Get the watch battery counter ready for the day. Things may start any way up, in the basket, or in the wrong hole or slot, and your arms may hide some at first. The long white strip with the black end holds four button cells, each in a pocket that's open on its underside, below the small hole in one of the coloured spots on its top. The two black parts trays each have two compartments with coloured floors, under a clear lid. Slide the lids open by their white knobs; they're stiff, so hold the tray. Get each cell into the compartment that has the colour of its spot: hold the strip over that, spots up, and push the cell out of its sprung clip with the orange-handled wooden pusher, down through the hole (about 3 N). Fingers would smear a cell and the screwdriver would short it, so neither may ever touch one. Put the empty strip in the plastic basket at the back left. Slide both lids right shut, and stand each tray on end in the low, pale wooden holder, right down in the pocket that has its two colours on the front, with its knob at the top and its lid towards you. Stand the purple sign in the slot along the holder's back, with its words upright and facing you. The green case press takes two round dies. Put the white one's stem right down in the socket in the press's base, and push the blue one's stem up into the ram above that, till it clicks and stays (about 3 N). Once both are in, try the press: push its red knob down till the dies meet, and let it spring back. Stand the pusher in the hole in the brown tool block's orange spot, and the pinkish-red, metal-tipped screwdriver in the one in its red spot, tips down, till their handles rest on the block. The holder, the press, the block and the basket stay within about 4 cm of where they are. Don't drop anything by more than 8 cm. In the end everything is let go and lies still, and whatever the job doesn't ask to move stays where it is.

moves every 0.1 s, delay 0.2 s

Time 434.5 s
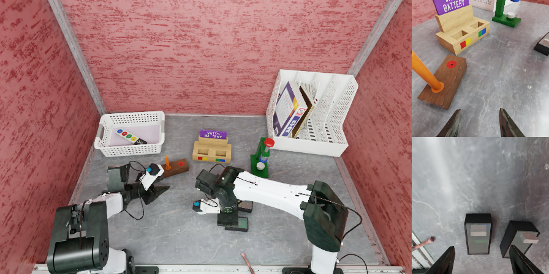C551 R525708326511599502508497600068 L467706359574545551556501417045

R517502493498500490500
R516502494498499491500
R515502494498499491500
R515502494498499491500
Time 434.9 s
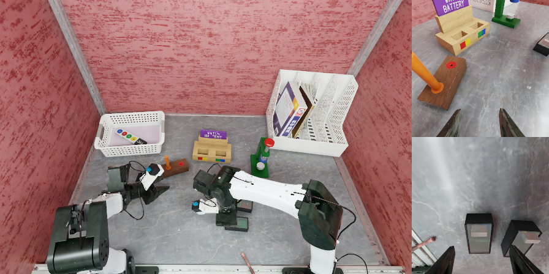C551 R525708326514599501509498600068 L467705359574544551556500417045

R515502494498499491500
R515502494498499491500
R515502494498499491500
R515502494498499491500
R515503495498499491500
R514503495498499491500
R514503495498498492500
R514502495498498492500
R515502494498498492500
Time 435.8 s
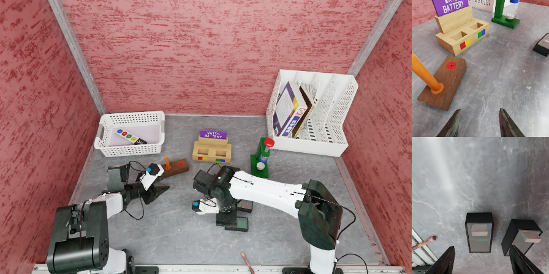C551 R525708326515599500510498600068 L467705359574544550556500417045

R515502494498499492500
R515502494498499492500
R515502495498498492500
R515502494498498492500
R515502494498498492500
R515503494498499492500
R515502494498499492500
R515502494498498492500
R515502494498498492500
R515502494498499492500
R515502494498498492500
R515503494498498492500
R515502494498498492500
R515502494498498492500
R515502494498499492500
R515503495498499492500
R515503494498498492500
R515502494498498492500
R515513496498499488500
R515521497498500486500
R515524497497500485500
R515522497498500485500
R512517497499500487500
R511513497500499488500
